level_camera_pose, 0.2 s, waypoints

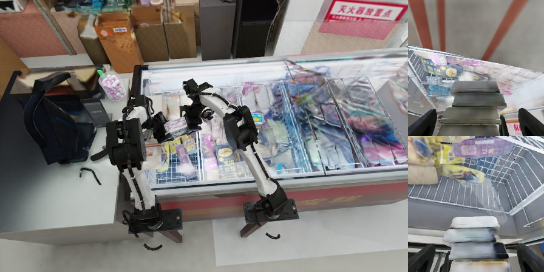R -104 925 576, -46 87 -16, 36 1 -93, 93. L -182 925 548, 47 86 20, -37 -2 93, 93. Camera 956, -1 87 49, 100 2 0
R474731394454587484536501407093 L454731387547586520463498593093

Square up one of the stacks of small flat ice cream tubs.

R474731394454587484536502407094 L454731387547586520463498593094
